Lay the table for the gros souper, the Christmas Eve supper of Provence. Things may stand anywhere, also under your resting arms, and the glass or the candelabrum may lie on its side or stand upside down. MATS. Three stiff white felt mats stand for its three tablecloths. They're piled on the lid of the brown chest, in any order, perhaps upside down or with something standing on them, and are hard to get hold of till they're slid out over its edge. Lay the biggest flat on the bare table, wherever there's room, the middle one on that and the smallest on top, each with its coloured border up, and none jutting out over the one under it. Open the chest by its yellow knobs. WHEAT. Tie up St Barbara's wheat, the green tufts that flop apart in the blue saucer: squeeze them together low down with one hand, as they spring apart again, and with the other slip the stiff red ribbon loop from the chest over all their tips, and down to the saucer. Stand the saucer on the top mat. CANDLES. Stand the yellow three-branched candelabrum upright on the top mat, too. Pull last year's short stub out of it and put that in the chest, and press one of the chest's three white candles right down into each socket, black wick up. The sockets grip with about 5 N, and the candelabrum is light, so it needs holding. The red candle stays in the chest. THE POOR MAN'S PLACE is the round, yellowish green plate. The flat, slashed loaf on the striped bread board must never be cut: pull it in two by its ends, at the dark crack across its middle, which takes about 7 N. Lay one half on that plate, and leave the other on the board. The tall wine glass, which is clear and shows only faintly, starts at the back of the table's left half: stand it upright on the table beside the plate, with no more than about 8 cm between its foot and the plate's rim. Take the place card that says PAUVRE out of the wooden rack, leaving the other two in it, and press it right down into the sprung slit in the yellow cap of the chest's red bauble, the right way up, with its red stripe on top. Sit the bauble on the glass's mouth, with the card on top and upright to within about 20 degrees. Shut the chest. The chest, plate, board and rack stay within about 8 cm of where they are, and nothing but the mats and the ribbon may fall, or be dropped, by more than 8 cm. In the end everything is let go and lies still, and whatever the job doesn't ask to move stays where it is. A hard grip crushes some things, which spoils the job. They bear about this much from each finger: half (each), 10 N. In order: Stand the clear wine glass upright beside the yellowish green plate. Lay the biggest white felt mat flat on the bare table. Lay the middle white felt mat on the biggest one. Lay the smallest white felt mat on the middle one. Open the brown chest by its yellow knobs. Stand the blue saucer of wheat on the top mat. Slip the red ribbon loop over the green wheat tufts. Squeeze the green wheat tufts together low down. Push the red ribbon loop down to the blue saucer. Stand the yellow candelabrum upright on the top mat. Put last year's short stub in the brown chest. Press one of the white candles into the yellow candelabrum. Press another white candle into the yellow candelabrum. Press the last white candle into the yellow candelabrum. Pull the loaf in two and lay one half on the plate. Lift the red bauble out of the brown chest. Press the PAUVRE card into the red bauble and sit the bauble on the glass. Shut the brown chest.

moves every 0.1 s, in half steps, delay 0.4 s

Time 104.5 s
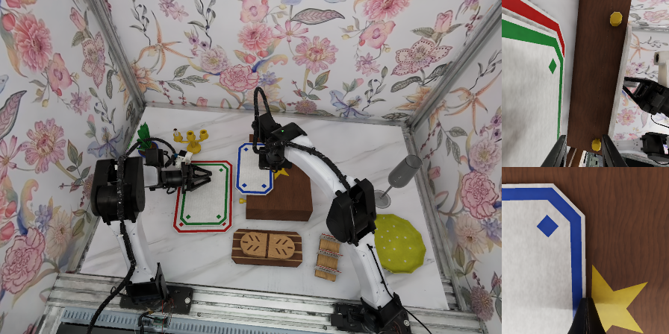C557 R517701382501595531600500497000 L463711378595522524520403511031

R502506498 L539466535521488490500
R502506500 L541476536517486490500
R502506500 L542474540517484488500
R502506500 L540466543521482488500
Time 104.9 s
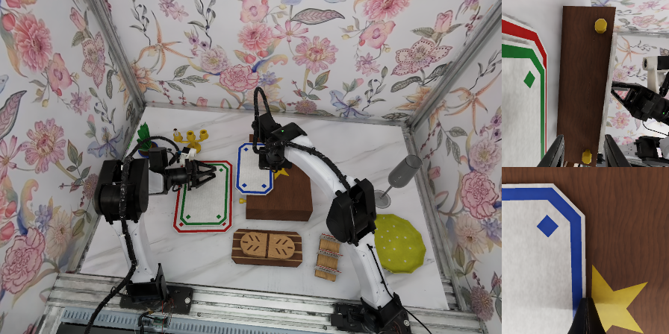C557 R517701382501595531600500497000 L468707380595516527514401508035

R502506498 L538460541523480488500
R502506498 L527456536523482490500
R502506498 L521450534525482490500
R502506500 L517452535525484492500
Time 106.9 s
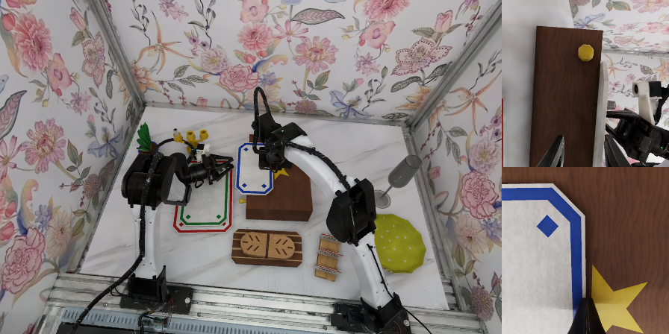C557 R517701382502595531600500497000 L481706390592503539500400507035

R502506498 L500492498
R502506500 L500496498
R502506500
R502506498
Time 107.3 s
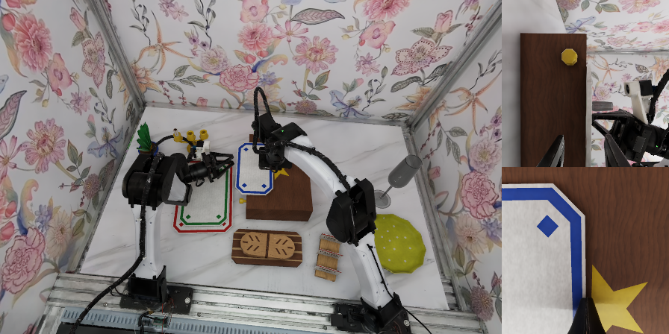C557 R517701382502595531600500497000 L482703391591499541499400501035

R502506498
R502506500 L512500499
R502506500 L524500500
R502506500 L540500500
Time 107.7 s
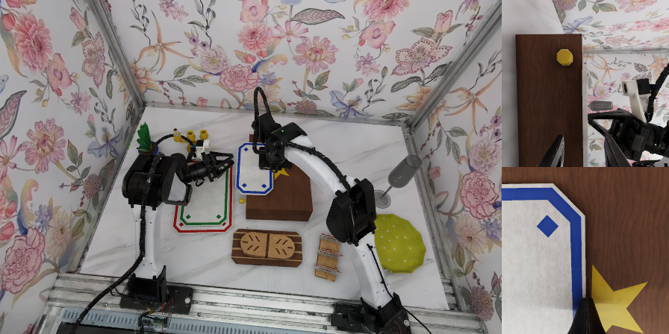C557 R517701382502595531600500497000 L482702391591498541499400499036

R502506500 L547498504
R502506500 L539500508
R502506500 L529504509498494502500
R506502495498498498500 L513506511498492502500
R509498491496498496500 L505508510498494502500
R515478487497496494500 L499506508498496502484
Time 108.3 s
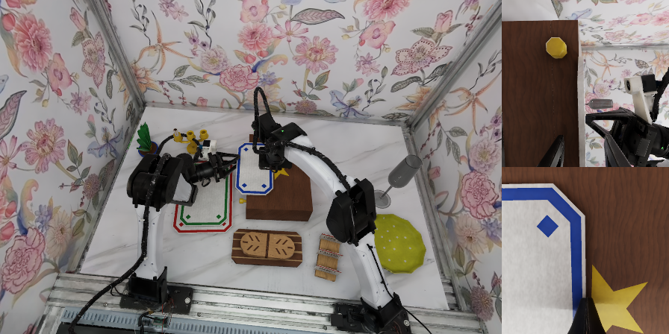C557 R517701382502595531600500497000 L488702390592498538498400498036

R520458482497496492500 L499506506498496502484
R523434466503490488514 L499506506498498502471
R524412454508486483507 L498506504498498502479
R514402461515484487500 L500504504500498502494
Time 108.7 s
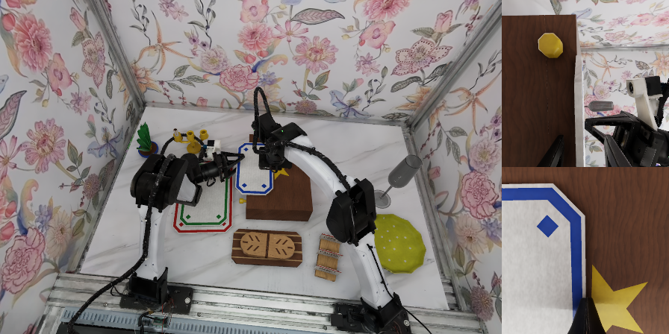C557 R517701382502595531600499497000 L491702390592498540498400498036

R514382451521482488500 L498500502500500502500
R515368444525480490505 L496496500498500500500
R522368436525478488505 L494494499498502502500
R518386456521484492500 L494494499
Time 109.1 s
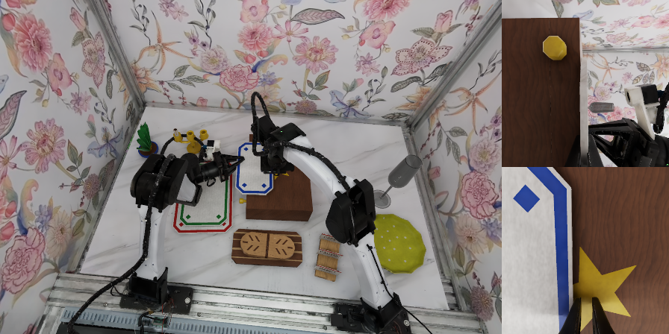C557 R519701377509596526600491500007 L491702391591499541499400499004

R520394456521484490505 L488486495496502502496
R524400450519482486505 L481480492494502505496
R528394435519478484500 L475472488495502507496
R523398448517482490500 L475474486496502504496
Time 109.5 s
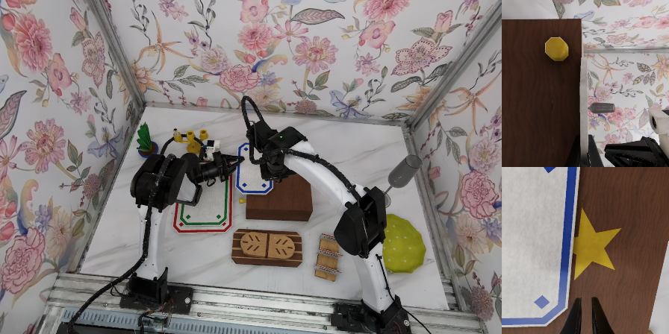C557 R520692368513594530598484508009 L491702391591499541499400499004

R525394447519480492505 L466474477497504506496
R529396447519480492505 L457480468497506510497
R532394437519476488500 L448476461495506514496
R534388433521472488506 L436480462499506516496
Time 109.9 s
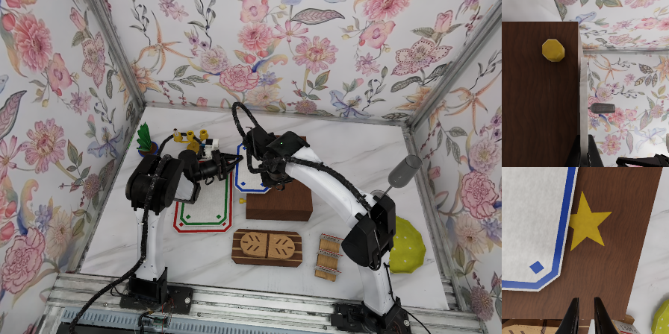C557 R521685360518592535595475517013 L490701391591502541501400501004

R540386432521468486506 L430492458499506516496
R549394439521470486500 L430510456497506516496
R557396447521468486505 L428524456493506515496
R566398452519466486505 L428524456495506514496
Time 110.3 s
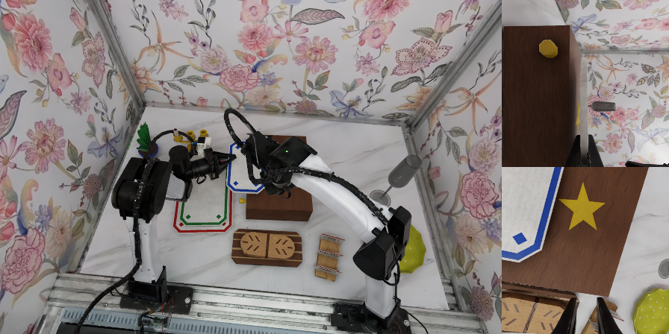C557 R522674351519589541591468527019 L483696388591507542507400501004

R562404458517466488500 L436522460497508512496
R569402466518464494506 L438522461499506510496
R573406469518462498506 L445524465499504510496
R574412473516464501500 L449518471501504508496
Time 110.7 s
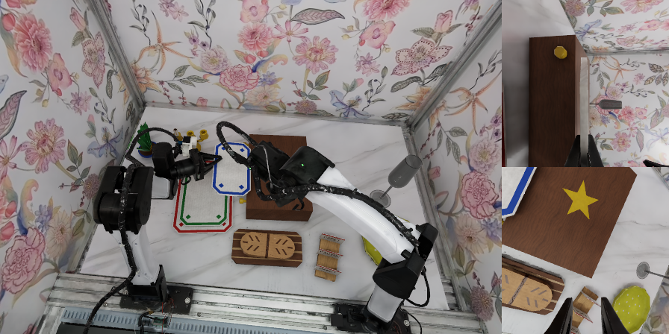C557 R526663341518586548582460540026 L471695386589514543516401500004

R578414479517470512505 L455524470501504508496
R579422483516474523505 L461532467503506508496
R575432481515478527500 L465534469503506508496
R570442476517480537506 L473538468501508506496
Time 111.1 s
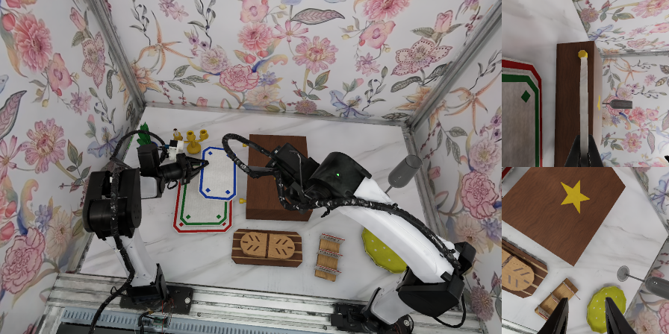C557 R534653336513583554572454552032 L460700383586522545524403501004

R563452468518482547506 L479542470498508502496
R544462472518484541500 L490536475498506500496
R527476469522484546505 L496526478496506496496
R517496466525486550505 L500514482495506494496
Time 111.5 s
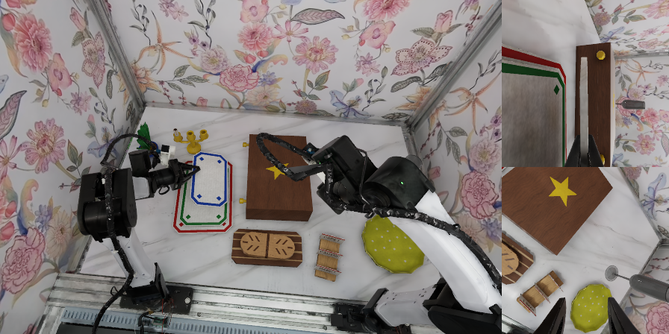C557 R547646334506582557570456556037 L453704381584527547530405500004

R510498473522488542500 L500512482495504492496
R501494472526488546506 L501510484493504491496
R490498475531488549506 L501508486493502491497
R496510476528490544500 L501508486493502491497
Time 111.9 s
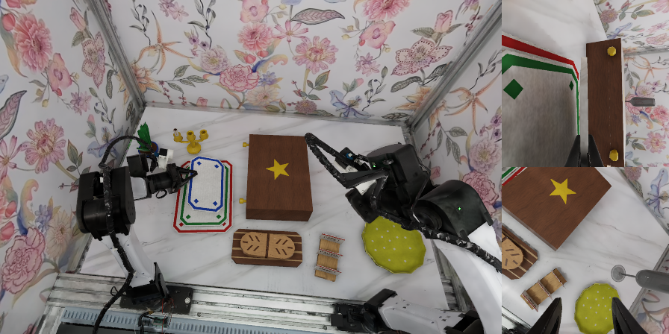C557 R560647328491581558577469556045 L450709379583530546535406498004

R496506474530492539505 L501508486493502491496
R490494481533492535505 L501506486493504491496
R493500485531494529500 L503504488495504492496
R493496489528494526500 L503500490497502494496
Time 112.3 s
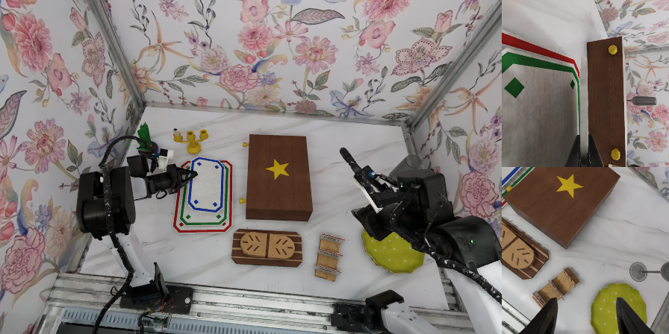C557 R565656322478578559583483553052 L450709379583531546536407497004

R491482493530492519500 L503500494
R489478495530492517500 L502500496
R488476495530490515500
R488476495527492514500 L498498504
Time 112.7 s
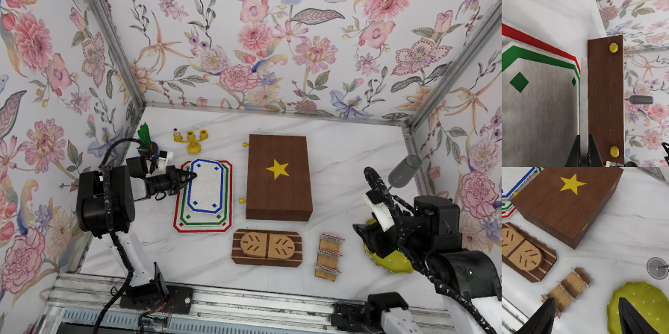C557 R567664317470572562587494549056 L450710378585529545533406499004

R490476497527492510500 L498498504
R488474497527490510500
R492476497527492508500
R490474497527492506500
